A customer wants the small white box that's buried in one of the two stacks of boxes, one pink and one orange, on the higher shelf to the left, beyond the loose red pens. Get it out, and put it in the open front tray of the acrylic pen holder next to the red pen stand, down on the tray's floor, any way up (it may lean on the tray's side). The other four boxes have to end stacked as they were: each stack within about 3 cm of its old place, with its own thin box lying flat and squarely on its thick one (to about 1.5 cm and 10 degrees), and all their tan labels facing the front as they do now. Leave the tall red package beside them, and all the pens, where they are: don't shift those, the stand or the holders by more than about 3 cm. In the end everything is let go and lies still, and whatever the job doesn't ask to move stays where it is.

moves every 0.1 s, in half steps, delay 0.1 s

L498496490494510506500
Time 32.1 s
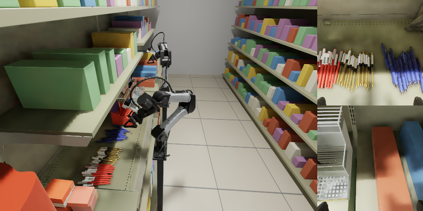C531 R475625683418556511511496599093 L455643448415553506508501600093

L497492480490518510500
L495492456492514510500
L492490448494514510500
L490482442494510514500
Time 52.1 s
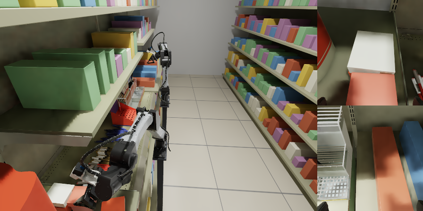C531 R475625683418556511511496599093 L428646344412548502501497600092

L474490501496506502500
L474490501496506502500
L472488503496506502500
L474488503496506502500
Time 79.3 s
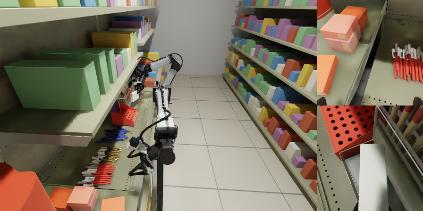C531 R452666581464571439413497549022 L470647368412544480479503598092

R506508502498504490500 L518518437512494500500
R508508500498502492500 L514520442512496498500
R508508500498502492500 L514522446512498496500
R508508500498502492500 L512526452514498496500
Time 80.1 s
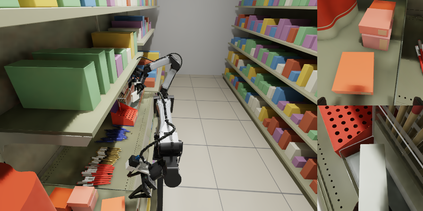C531 R453667582466572440413501550022 L473650349414547479479505598092

R502496496 L502528490516502498500
R500496496 L500526494516502498500
R500496496 L498524496516504498500
R500496496 L496524496516504498500
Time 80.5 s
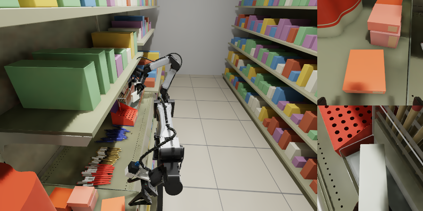C531 R453667582466572440414501550022 L473651344415549480480505598092

R500496496 L496526498516502498500
L496528500516502498500
L496526500516502500500
L496524498514502500500
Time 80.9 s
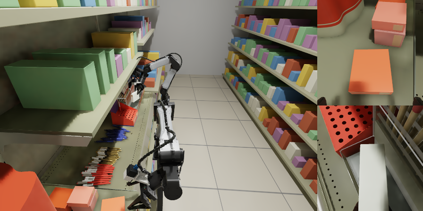C531 R453667581466572439413502550022 L473652341416550482482505598092

L496524498514502500500
L498522504514502500500
L498522508514500500500
L498522512516500502500
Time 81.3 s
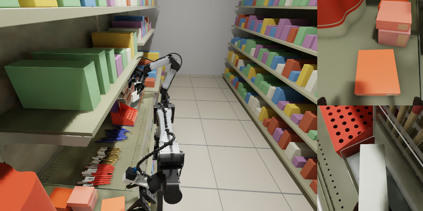C531 R453667581466572439413502550022 L473652339416551482482506598092

L498522514516500502500
L498522514516500502500
L498522512514500502500
L498520510514500502500
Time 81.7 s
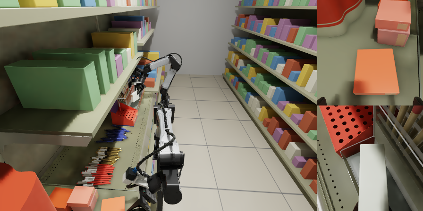C531 R453667581466572439413502550022 L473653340416551483482503598092

L498514508510500502500
L498508506506500500500
L498502504
hold
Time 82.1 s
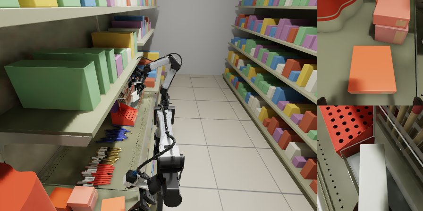C531 R453667581466572439413502550022 L472655341416552485483500598092

hold
hold
hold
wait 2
L500496500
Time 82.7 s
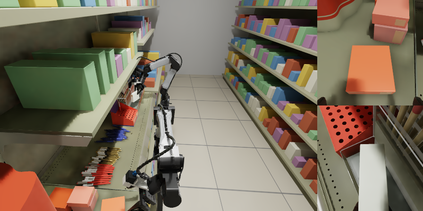C531 R453667581466572439413502550022 L472655341416552486483499598092

L500496500
R486510500500498504500 L494508492496498500500
R472520501500494508500 L488522486494498500500
R472538501500494506500 L480532487
R478552501 L474530487494498500500
R490556500 L472522487494498500500
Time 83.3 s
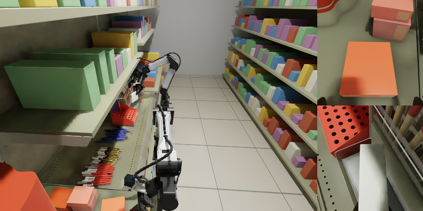C531 R449670581465571438412498547022 L469663342416552487483497598092

R500560502 L472514485494498500500
R504546502 L482502485492498500500
R504542502 L484498485492498500500
R504538500500500496500 L486500486494498500500
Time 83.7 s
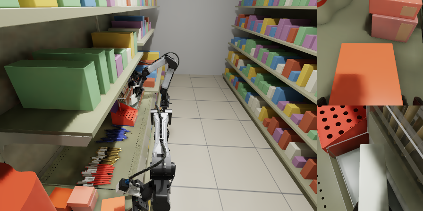C531 R449675581465570438412497547022 L465665341416552487483498599092

R508540502 L486500490
R510542502500500492500 L486500492
R512540502500500492500 L486500492
R512538502500500492500 L488496490
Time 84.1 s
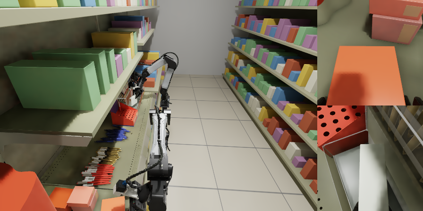C531 R449678581465571438412498547022 L462667341416552487483498599092

R514538502500502492500 L490496490
R516538502500502492500 L490496492496500500500
R516534502500502492500 L494494494
R514528502500500492500 L496494494
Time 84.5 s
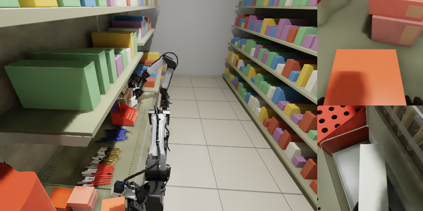C531 R449680581466571438412498547022 L461668341416552487484498599092

R512526502500500492500 L500494492
R512524502500502492500 L500494492
R512524502500502492500 L500494492
R512522502500502494500 L502494492
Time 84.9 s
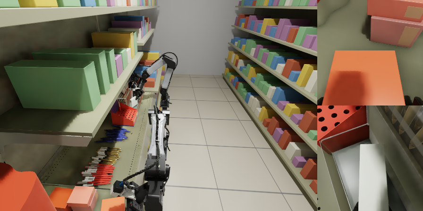C531 R449681581466571438412498547022 L461668341416552487484498599092

R512520502500500494500 L500494492
R508514502 L500494494
R502506500 L500494496
L502494496
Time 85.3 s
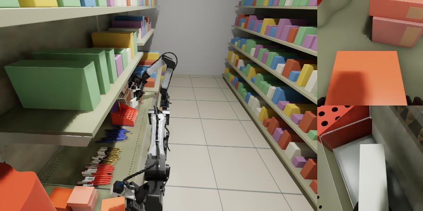C531 R450683581468572438412500547022 L461667340416552487483499599092

L500494498
L500496498
L500496498
L500496498
L500496498
hold
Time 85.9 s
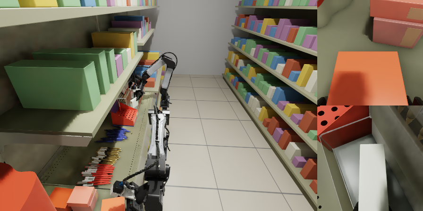C531 R450683581467572438412500547022 L461667340416552486483499599092

hold
hold
hold
R500500500500500498520 L500500500500500500495
R500500500500500498520 L502500500502500500495
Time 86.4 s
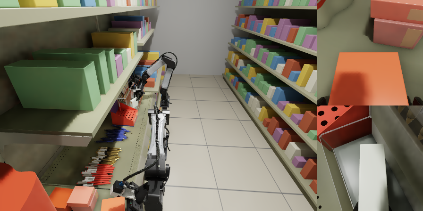C531 R450683581468571438412500547035 L461667340416552486483499599089

R500500500500500498513 L500500500500500500490
L500500502502500500490
L500504504502500500490
L500504504502500500490
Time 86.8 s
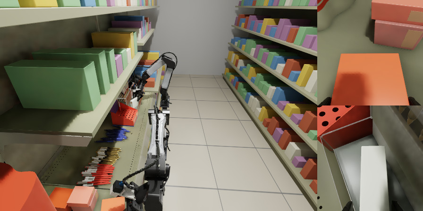C531 R451683581468571438412501547041 L461666340416552486483500599075

L500504504502500500490
L500504504502500500490
L500504504502500500490
L500504504502500500490
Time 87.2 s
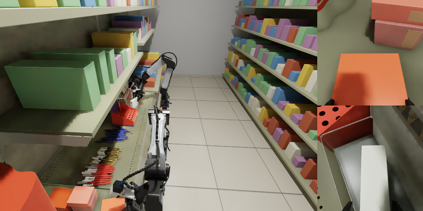C531 R451683581468572438412501547041 L461666340416552486483500599069

L500504504502500500495
L500504504502500500495
L498488508506500504495
L496474512508500508505
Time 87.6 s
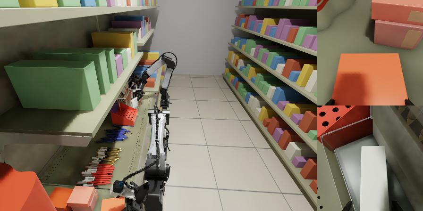C531 R451683581468572438412501547041 L461666340416552486483500599069

R512492508500500498500 L494444510508498512500
R522482513500498494500 L492414508506498516500
R525470519 L486386502501500518500
R523458521 L480364495491500520500
R520464511 L482378495489502520500
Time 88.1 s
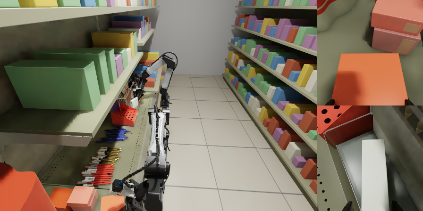C531 R452680584469573439412503548041 L460659340415551487481494598068

R522466509496494502500 L460388501487504520500
R524466511496494500500 L440398506489508518500
R520470509 L442416506489508516500
R522466509496496502500 L430424504486512514500
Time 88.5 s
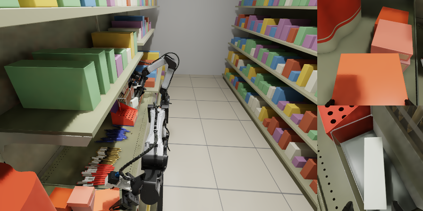C531 R454676587470573439412503548041 L454650340413547487482494598069

R528468509496496504500 L424434504486512514500
R526472509 L434442502486510512500
R528474507496496504500 L422452504486512512500
R532476507496496502500 L418460503488512510500
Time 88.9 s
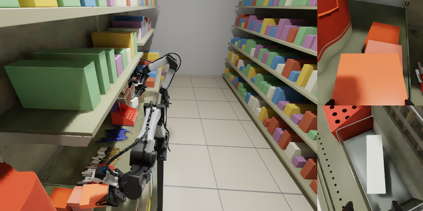C531 R457672590469573439412502547041 L442647343411545492488494599069

R526480505 L438462496488508510500
R526480505 L432468494488510508500
R526480503496496502500 L430480492490508506500
R526480505 L422486490490510506500
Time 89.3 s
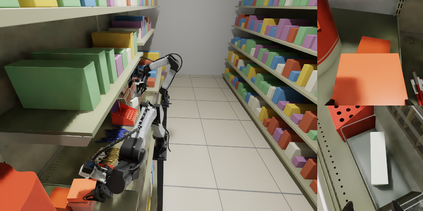C531 R459670591469573439412502548041 L433644345410543496493495600069

R524478505 L414496493492510504500
R520482503496498504500 L418498491494510504500
R516484502 L426498488494508504500
R514488498 L434496488492506504500
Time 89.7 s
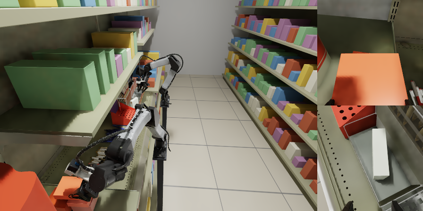C531 R462668593468573439412501548041 L419645347410543502500494600069

R510490496 L438498492492506502500
R508490494 L444504494492508500500
R506490494 L448510494492508498500
R504490494 L466512493494506498500
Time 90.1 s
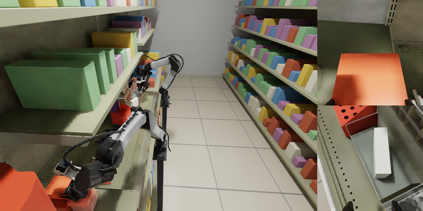C531 R462668593468572439412501547041 L411646348410544505504496600069

R504490494 L480520491494506494500
R504492496 L490524486494506492500
R502494498 L494520486492506494500
L494522490492506494500
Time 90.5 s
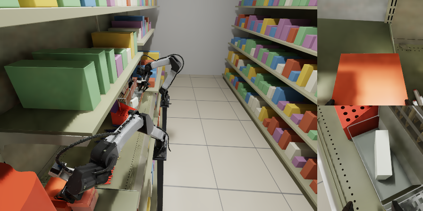C531 R463667593467571438412501547041 L409648347412547507505496600069

L496522490492506494500
L494516488490506496500
L494516488492504498500
L496520492492504498500
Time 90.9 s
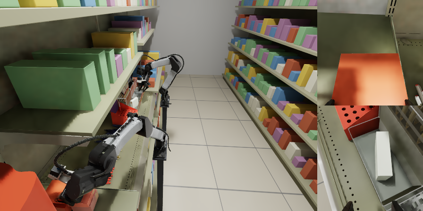C531 R463667593468571437412501547041 L410651347414551507506496600069

L494516492492504498500
L494518492494504498500
L494520494
L494518492
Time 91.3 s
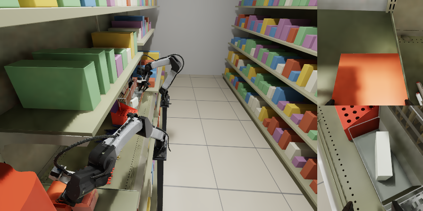C531 R463667593467571437412501547041 L410652347415552507506496600069

L492512492494504502500
L492512492496504502500
L492512492
L492512492
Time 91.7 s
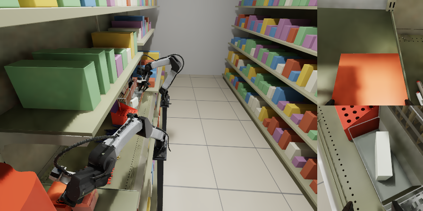C531 R463667593467571437412501547041 L410653347415553507507497600069

L494506494
L494504496
L496504498
L496502498
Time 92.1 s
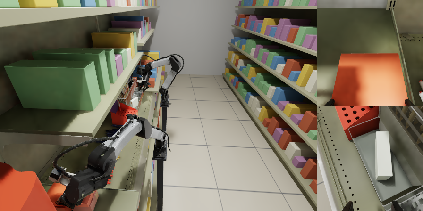C531 R463667593467571437412501547041 L410653346415552507508499600069

hold
hold
hold
hold
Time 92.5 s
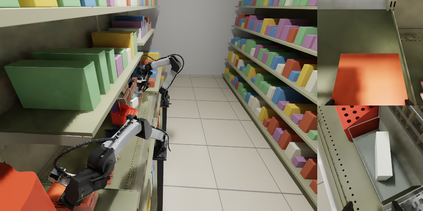C531 R463667593468571437412501547041 L409654346415552508508499600069

L500502502500500500524
L500502502500500500524
L500502502500500500516
hold
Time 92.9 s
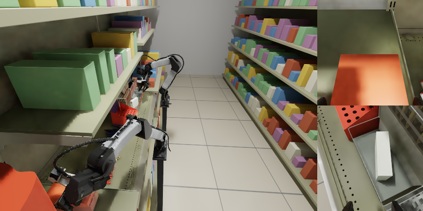C531 R463667593468571437412501547041 L409654346415552508508499600092

hold
hold
L512480502502500504500
L520464505502502506500
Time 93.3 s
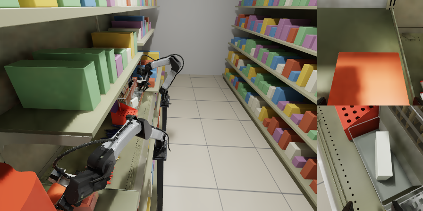C531 R463667593468571437412501547041 L409655346415552508508498600092

L532448505500502510500
L542432503498504514500
L568426498496500514500
L586420497495500516500
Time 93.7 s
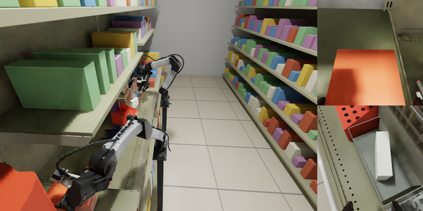C531 R463667593468571437412501547041 L415653345413549510509495600092

L568428504494500512500
L570432510494500512500
L566444514496500510500
L557452516496502508500
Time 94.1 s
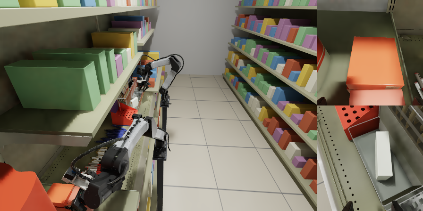C531 R463667593468571437412501547041 L425649344411546508507496600092

L554452512496500508500
L552452510496500508500
L548452512496500508500
L536452515496500508500
